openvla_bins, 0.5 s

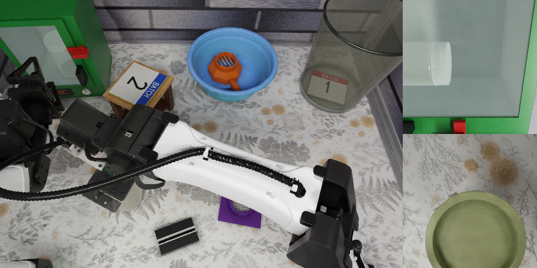R -168 83 567, -37 32 87, 40 -79 46, 94. L -357 -133 637, -13 -87 48, 2 -49 -87, 78. Camera 709, 2 -49 -87

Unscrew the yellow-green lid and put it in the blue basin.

119 132 147 130 126 127 254 128 128 128 128 128 128 212
